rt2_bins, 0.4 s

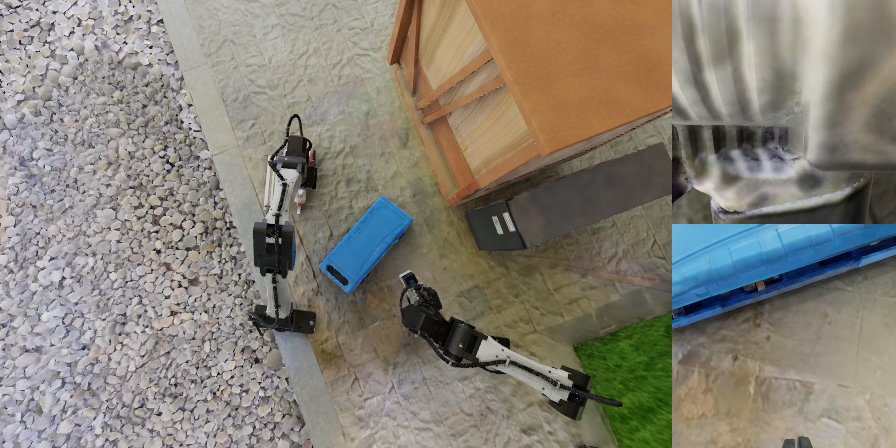R 143 -47 162, 46 32 -83, 59 -81 1, 0. L 460 323 25, 12 0 -99, 6 -100 0, 68. Camera 164 163 1192, 14 2 -99, 13 -99 0

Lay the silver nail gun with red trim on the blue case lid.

0 128 128 128 128 128 128 255 129 128 128 128 127 128 179
